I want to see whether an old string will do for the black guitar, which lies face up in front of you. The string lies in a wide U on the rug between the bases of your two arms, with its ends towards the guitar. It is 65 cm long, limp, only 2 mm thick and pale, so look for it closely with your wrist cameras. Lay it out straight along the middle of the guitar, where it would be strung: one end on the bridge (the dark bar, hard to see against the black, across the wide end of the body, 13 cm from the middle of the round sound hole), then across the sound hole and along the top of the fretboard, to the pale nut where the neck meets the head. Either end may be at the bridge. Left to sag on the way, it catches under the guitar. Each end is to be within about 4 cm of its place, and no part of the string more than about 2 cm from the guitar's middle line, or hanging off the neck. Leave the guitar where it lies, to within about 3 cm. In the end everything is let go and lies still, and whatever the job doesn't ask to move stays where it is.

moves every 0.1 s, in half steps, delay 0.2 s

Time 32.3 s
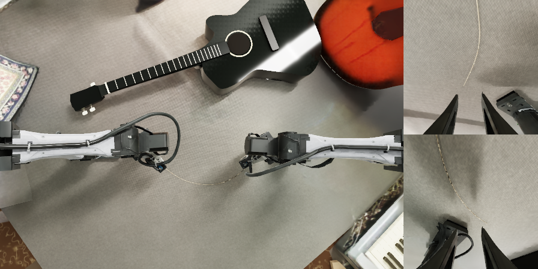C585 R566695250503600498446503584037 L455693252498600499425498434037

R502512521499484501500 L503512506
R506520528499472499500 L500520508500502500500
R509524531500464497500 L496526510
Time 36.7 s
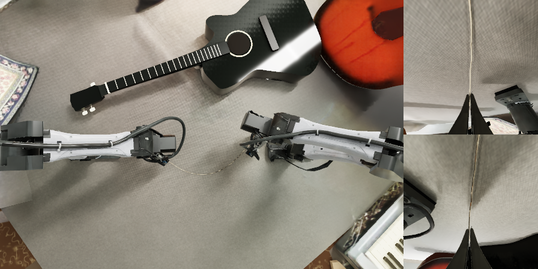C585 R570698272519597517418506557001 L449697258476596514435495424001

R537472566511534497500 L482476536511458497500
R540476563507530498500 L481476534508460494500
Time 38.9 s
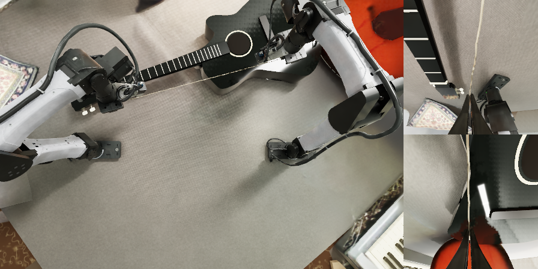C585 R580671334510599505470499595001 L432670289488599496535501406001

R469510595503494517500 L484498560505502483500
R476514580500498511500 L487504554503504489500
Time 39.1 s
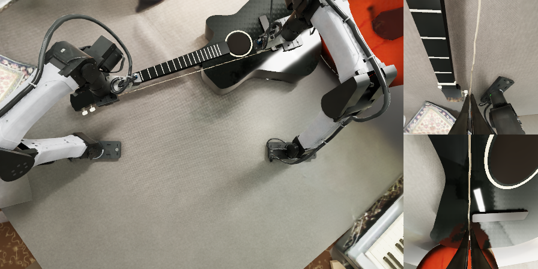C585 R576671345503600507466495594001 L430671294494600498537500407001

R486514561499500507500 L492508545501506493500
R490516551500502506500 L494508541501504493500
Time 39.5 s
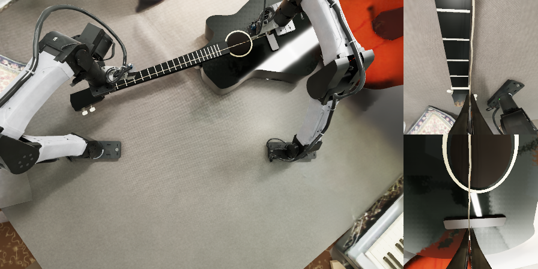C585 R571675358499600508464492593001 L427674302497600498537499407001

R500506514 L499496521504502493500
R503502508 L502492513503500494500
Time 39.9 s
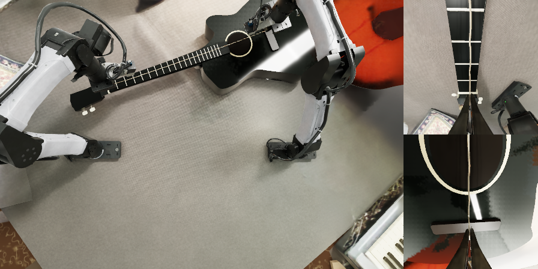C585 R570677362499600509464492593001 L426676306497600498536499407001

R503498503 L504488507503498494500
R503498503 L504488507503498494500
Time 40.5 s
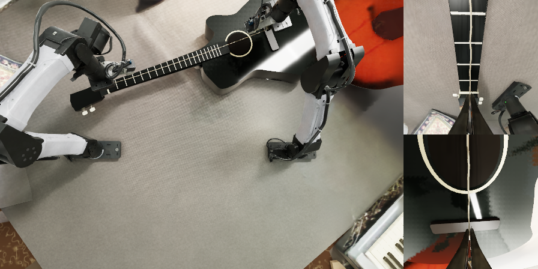C585 R570677362498600508465491593001 L426675306499600499536499407001

hold
hold
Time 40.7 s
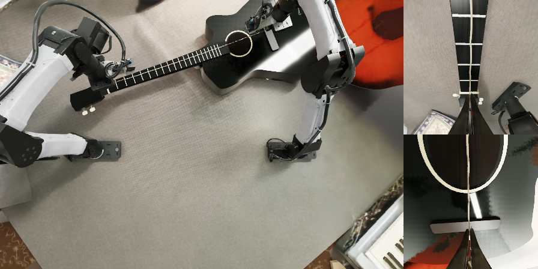C585 R571677362497600508465492593001 L427675307500600499536499407001

hold
hold
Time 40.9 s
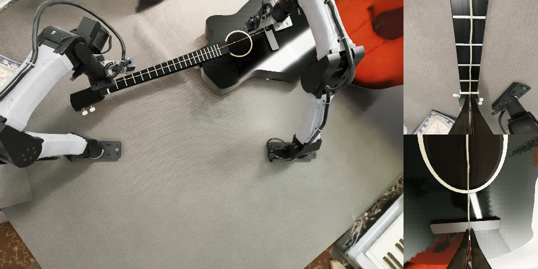C585 R571677362497600508465492593001 L427675307500600499536499407001

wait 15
R500516500494500497500 L497512494
R500530497487498496500 L496526490
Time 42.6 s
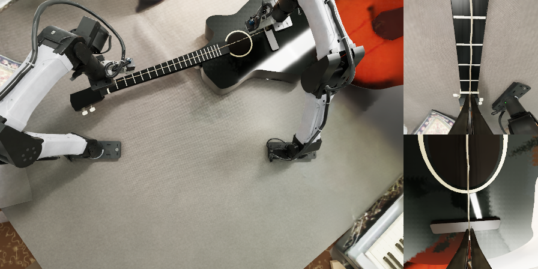C585 R571677362497600508465492593001 L427675307500600499536499407001

R500538500487498496500 L493534487
R499536501491498497500 L490542479492500503500
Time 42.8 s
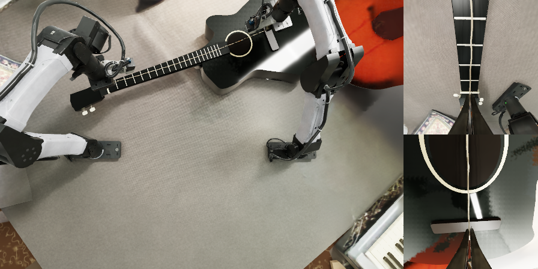C585 R571678362498600506465494593001 L427675307501600501536501407001

R499520501 L491540480492500503500
R500510500 L493534482492500503500
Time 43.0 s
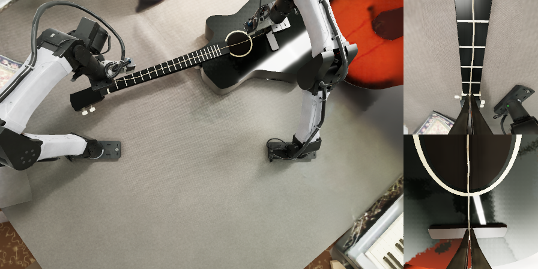C585 R571682362499600501465498594001 L427676308501600503536502407001

R500506500 L493528482492500503500
R500506497 L494524483492500503500
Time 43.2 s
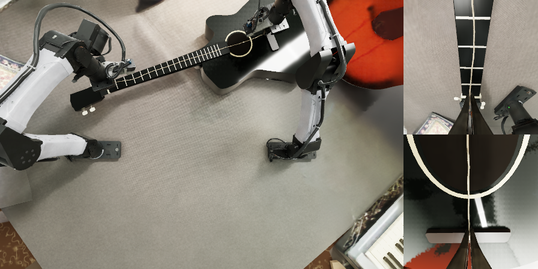C585 R571683362499600500465499594001 L427677308501600502536502407001

R500504497 L494524483492500503500
R500504497 L494524483492500503500
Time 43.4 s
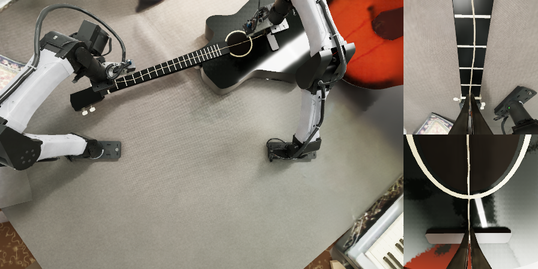C585 R571683362499600500465500594001 L427678307501600502536502407001

R500504497 L494524483492500503500
R500504497 L494518486494500503500
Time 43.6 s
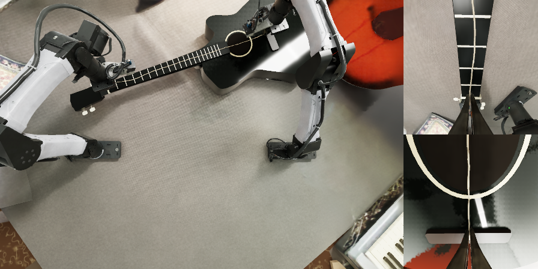C585 R571683362499600500465500594001 L426678307501600502536501407001

L497512492
L497508494
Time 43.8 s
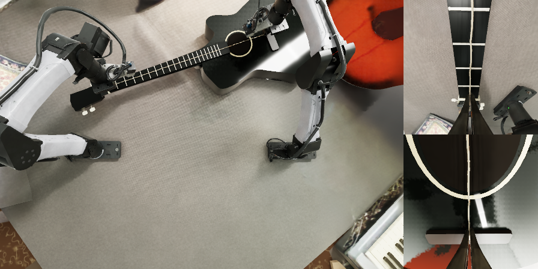C585 R571684362499600500465500594001 L426679306501600501536500407001

L498504496
L497502497
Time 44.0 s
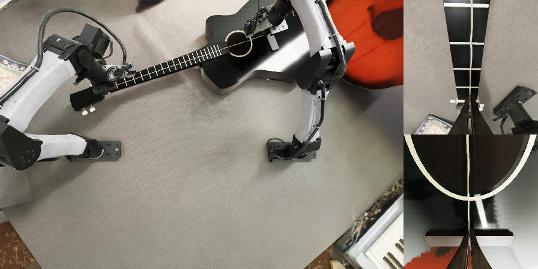C585 R571684361499600499465500594001 L426680306501600500536500407001

hold
hold
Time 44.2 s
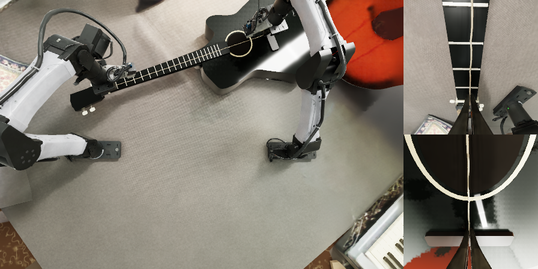C585 R571684361499600499465500594001 L426680306501600500536499407001

R503496500
hold
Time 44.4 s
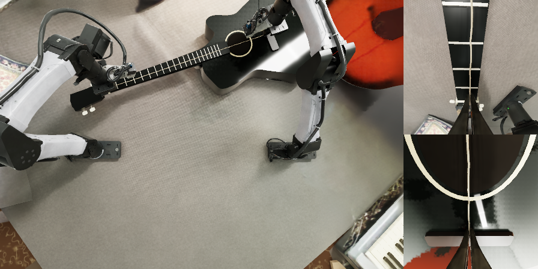C585 R571684361499600500465500594001 L426680306501600500536499407001

hold
R500496500501500499514 L500502500499500501514
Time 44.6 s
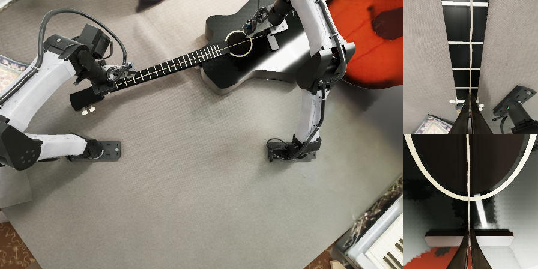C585 R571684361499600500465500593001 L426680305501600500536499407001

R500496500501500499508 L500500500499500501508
R501496499500500500511 L500500500500498500511
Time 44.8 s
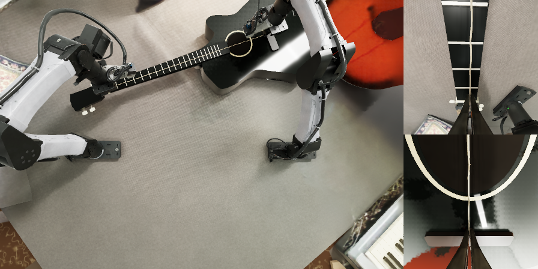C585 R571684362499600500464500593002 L426680305501600500536499407003

R501496499500500500505 L501500501500498500505
hold
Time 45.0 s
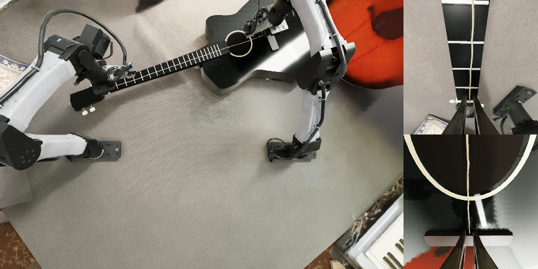C585 R571684362499600500464500593010 L426681306500600500536499407011

hold
hold
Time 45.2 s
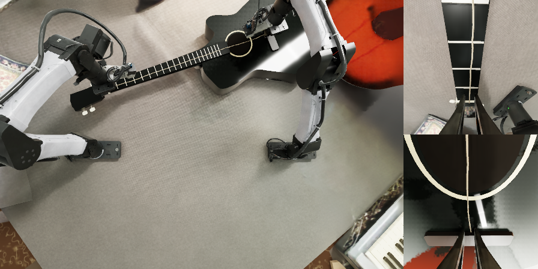C585 R571684362499600500464500593014 L426681306500600500536499407015

hold
R499490501503500503513 L501492501501500499514
R499484501504502504513 L501486501501500496514
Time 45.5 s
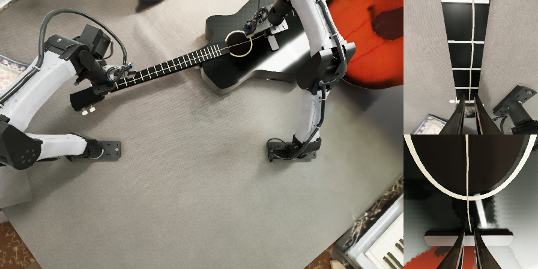C585 R571684362499600500464500593014 L426681306500600499536499407015

R498464496507502513516 L501464501505500491515
R498442493512502520510 L504442504512500487509
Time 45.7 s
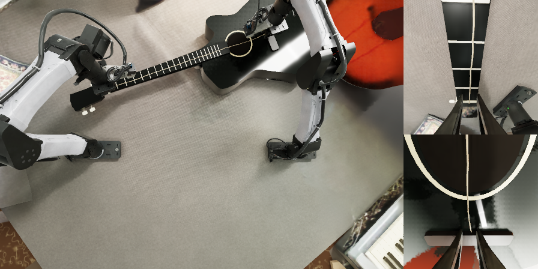C585 R571684361499600500464500593024 L426681305500600499537499407025

R495416485515502534517 L507412510526500475518
R491400475515502542513 L513390512537500467514
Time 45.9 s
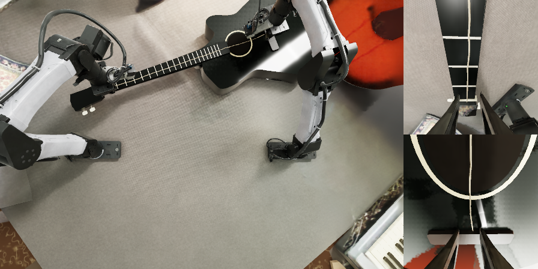C585 R571683361498600501465499593034 L425680304499600497537498407034

R486402462512502551517 L514386508543500464517
R479412455510502554511 L516394504545500465511
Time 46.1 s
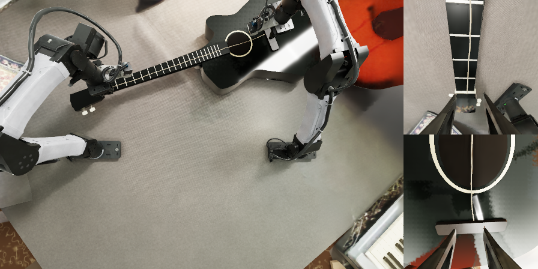C585 R572676359491599505466492594046 L425675304504600503538501408047

R478434457504502548510 L516414501539500468510
R477450464502500541505 L514430500533500474505
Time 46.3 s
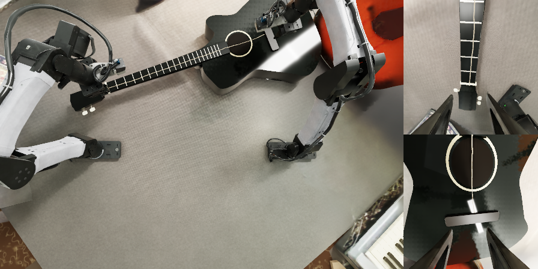C585 R572668356480598510469484594057 L425667304511598514540508409058

R478474479499500530500 L513454501521502481500
R481488490498498520500 L510474501511502488500
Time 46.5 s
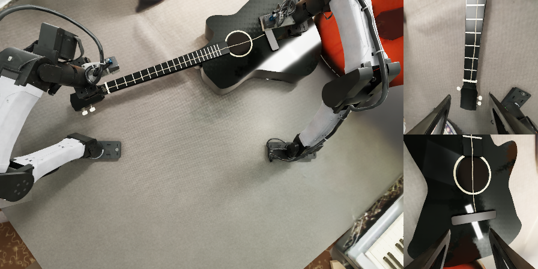C585 R572662353470595512472479594063 L425661304518596524542515410064

R484494499499498513500 L509484503505502491500
R489498500500500508500 L506486503504502493500
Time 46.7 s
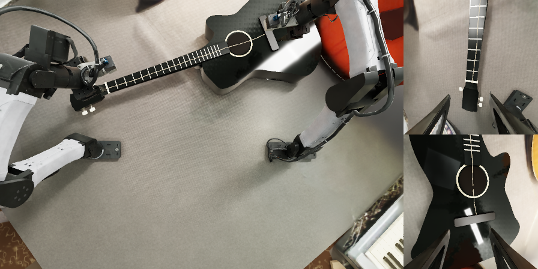C585 R571660351465593512474478594064 L426659303521594528542517411065

R490498502499500507500 L506486503504502493500
R493496502499500507500 L507486504504502493500
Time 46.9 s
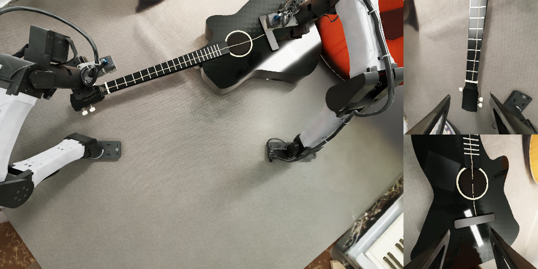C585 R570660351463592512474478594064 L426658303521594528542517411065

R493496502 L507486501506502494500
R497496503 L506488503506502494500
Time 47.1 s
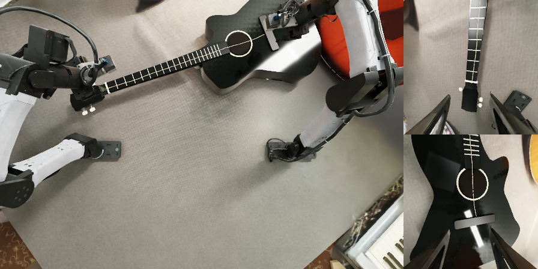C585 R570660351462592511474478594064 L426658303522593528543517411065

R499498504 L503488503
R500498503 L501494501
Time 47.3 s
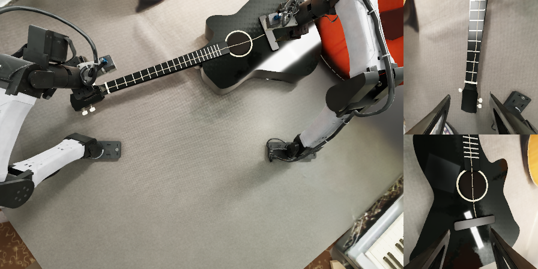C585 R569660350461591511474477594064 L426658303523593529543517411065

L500496503
R500498503 L500496503
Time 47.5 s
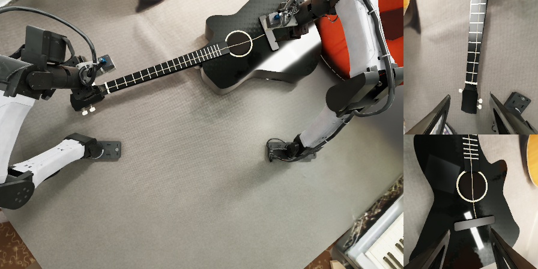C585 R569660350460591511474477594064 L426657303524592529543517411065

L500496503
L500496503
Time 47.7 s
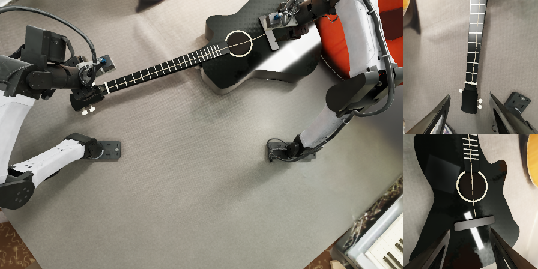C585 R569660350460591511474477594064 L426657303525592529542517411065

L500496503
hold
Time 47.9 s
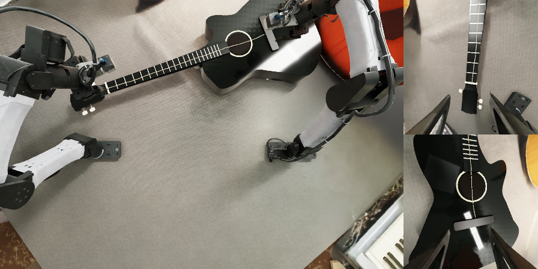C585 R569659351460591511474477594064 L426657303525592529542517411065

hold
R501504501
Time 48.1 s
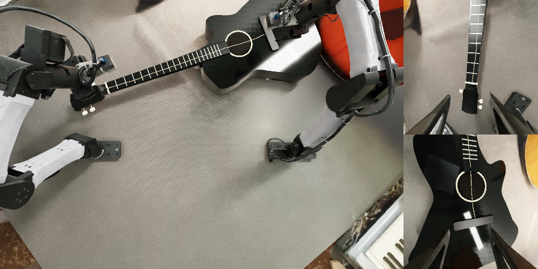C585 R569659351460591512474476594064 L426657304525592530542517411065

R501504501
R501504501
R501504501
R500504500
R501506501
R500506500
R500506500
R500506500
R500506500
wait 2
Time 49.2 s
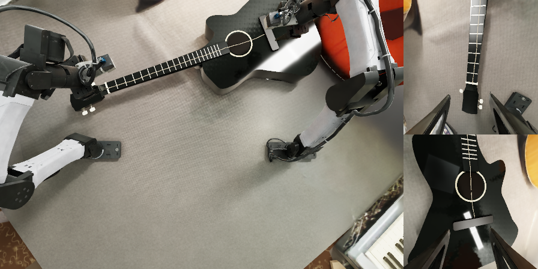C585 R569659351460591512474476594064 L427657304525592530542518411065

done
